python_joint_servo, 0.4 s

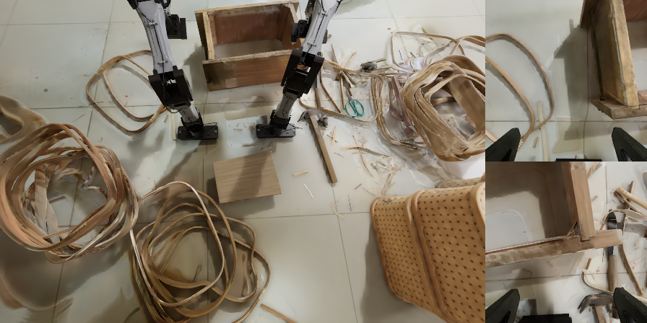R joints -22 85 97 -83 -7 -18, 285 -293 275, 34 -1 -94, -5 -100 0, 92. L joints 13 77 98 -84 6 11, 274 243 319, 47 1 -88, 1 -100 0, 92. Camera -414 5 898, 28 -3 -96, -4 -100 2
right.servo_j([-0.390, 1.481, 1.686, -1.451, -0.114, -0.319])
right.gripper.move(0.092)
left.servo_j([0.233, 1.340, 1.711, -1.462, 0.098, 0.198])
left.gripper.move(0.092)

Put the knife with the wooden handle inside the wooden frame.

right.servo_j([-0.785, 1.842, 1.653, -1.388, -0.001, -0.714])
